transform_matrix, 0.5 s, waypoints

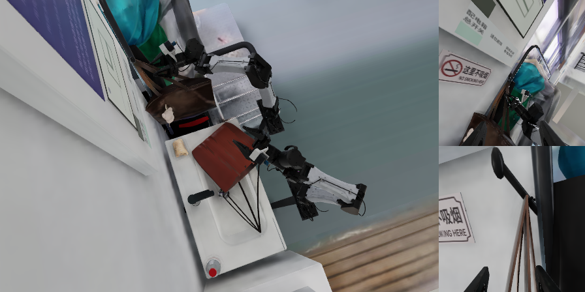R 505 -455 386, 97 18 18, 21 -97 -14, 51. L 274 -40 506, 67 -69 29, -71 -46 54, 58. Camera 431 208 1438, -8 -24 -97, -95 31 0
right matrix: -0.143 0.210 0.967 0.505 -0.174 -0.967 0.185 -0.455 0.974 -0.141 0.175 0.386; gripper: 0.051
left matrix: 0.234 -0.707 0.667 0.274 0.561 -0.462 -0.687 -0.040 0.794 0.535 0.288 0.506; gripper: 0.058

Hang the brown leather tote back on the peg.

right matrix: -0.030 0.196 0.980 0.473 -0.257 -0.949 0.182 -0.465 0.966 -0.246 0.079 0.345; gripper: 0.052
left matrix: 0.279 -0.705 0.652 0.250 0.524 -0.458 -0.718 0.018 0.805 0.542 0.242 0.483
